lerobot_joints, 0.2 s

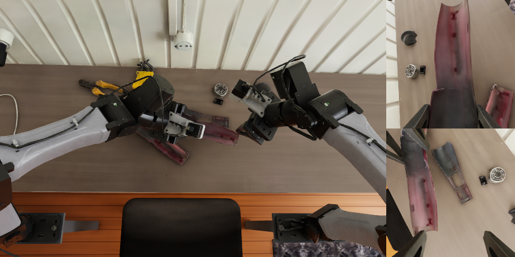R joints 29 83 70 -53 -17 -27, 268 -193 168, 19 45 -88, 86 -50 -7, 71. L joints -53 111 84 -24 19 53, 267 -35 120, 11 -66 -74, -90 25 -35, 56. Camera 18 -13 865, 31 -6 -95, 0 -100 6
{"right_j1.pos": 28.5, "right_j2.pos": 82.5, "right_j3.pos": 69.9, "right_j4.pos": -53.4, "right_j5.pos": -17.1, "right_j6.pos": -26.8, "right_grip.pos": 77, "left_j1.pos": -53.0, "left_j2.pos": 111.4, "left_j3.pos": 84.2, "left_j4.pos": -23.7, "left_j5.pos": 18.6, "left_j6.pos": 52.6, "left_grip.pos": 60}

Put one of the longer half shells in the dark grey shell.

{"right_j1.pos": 29.7, "right_j2.pos": 81.6, "right_j3.pos": 67.4, "right_j4.pos": -53.8, "right_j5.pos": -12.6, "right_j6.pos": -29.0, "right_grip.pos": 78, "left_j1.pos": -54.6, "left_j2.pos": 120.4, "left_j3.pos": 97.9, "left_j4.pos": -41.9, "left_j5.pos": 17.5, "left_j6.pos": 39.5, "left_grip.pos": 16}
